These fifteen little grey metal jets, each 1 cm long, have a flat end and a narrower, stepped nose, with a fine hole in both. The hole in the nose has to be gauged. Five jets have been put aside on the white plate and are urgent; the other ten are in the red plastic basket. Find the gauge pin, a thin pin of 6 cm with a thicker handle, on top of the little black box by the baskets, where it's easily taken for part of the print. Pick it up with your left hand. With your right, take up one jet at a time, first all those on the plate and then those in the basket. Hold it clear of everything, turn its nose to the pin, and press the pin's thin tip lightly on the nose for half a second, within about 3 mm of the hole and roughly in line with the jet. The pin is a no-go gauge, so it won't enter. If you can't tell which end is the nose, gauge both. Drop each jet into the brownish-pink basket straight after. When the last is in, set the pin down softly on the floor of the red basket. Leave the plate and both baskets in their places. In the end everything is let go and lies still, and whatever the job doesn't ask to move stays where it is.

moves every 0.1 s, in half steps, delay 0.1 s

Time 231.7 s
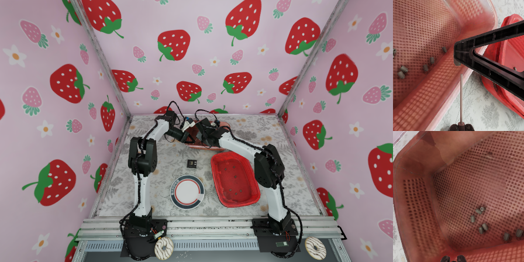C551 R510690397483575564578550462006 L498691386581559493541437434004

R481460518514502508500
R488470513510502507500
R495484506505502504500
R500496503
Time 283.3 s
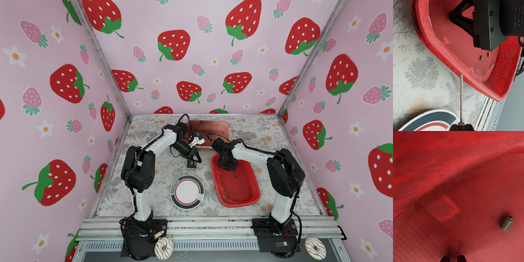C551 R544713356509599512591497458006 L506688352571564471545426450004

R448340528536512525500
R435330533545516534500
R423364532547518538500
R421398535546520542500
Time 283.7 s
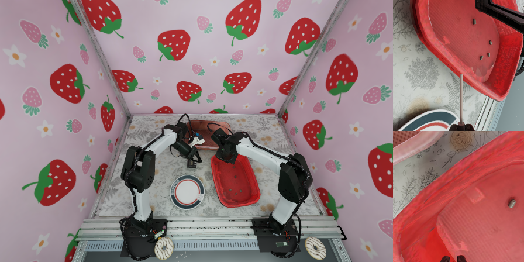C551 R537693360500596527589513455006 L506688352571564471545426450004

R426442542541524541500
R424460550541526546500
R433476545533528545500
R437480540529528545500
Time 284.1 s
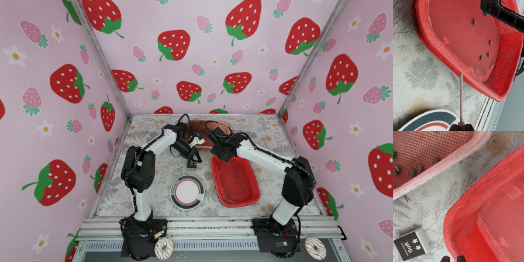C551 R529688364491591540581530450006 L506688352571564471545426450004

R436474524524524541500
R436472512517520538500
R442472501514514531500
R450474497511508526500
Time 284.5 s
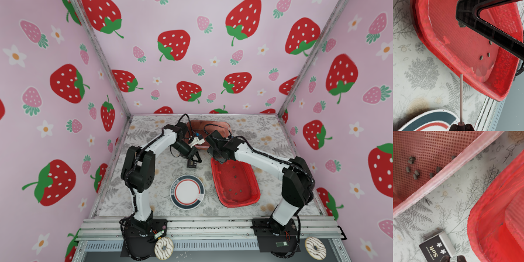C551 R523689366484587547571543444006 L506688352571564471545426450004

R460478497510504520500
R468478499509502514500
R473478502510502513500
R475478503510502513500
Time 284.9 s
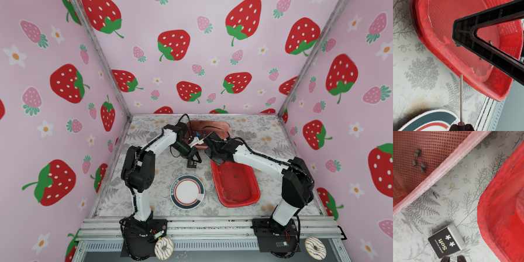C551 R520689364482586548568546443006 L506688352571564471545426450004

R478478506509502512500
R478480506509500512500
R478480506509500512500
R478478506509500512500
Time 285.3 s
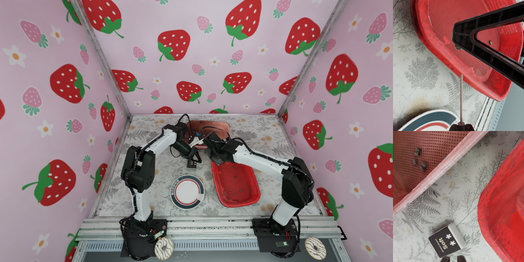C551 R520689364482586548567547443006 L506688352571564471545426450004

R481480505509500512500
R486484505507500508500
R495488504505500506500
R499488502
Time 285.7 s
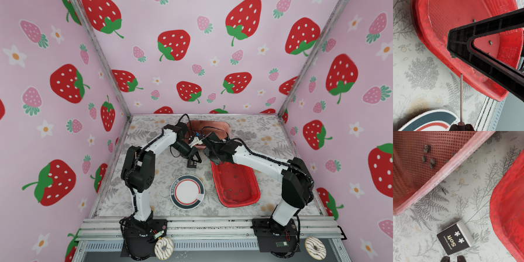C551 R517688365478584550566550444006 L506688352571564471545426450004

R501490498
R500490500
R501494498
hold
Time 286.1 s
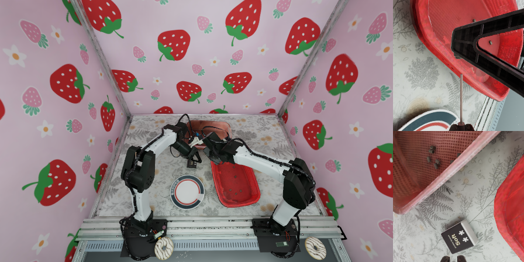C551 R517686365477583552565552445006 L506688352571564471545426450004

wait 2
L502500504503500500497
L503502510506500499497
L504502511507500500497
L506502512508500499497
